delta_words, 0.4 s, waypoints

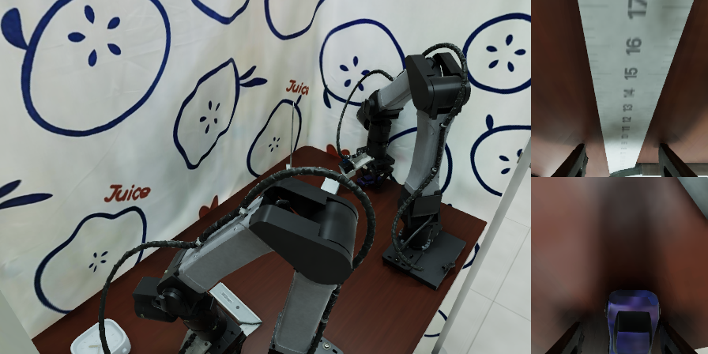R 316 728 953, 2 100 -4, -39 4 92, 60. L -77 729 432, 22 95 20, -70 1 72, 57. Camera 743, 0 60 80, 100 0 0

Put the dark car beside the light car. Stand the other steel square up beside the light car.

R left 1 up 4 close 42 L down 4 tipaway 0 close 3
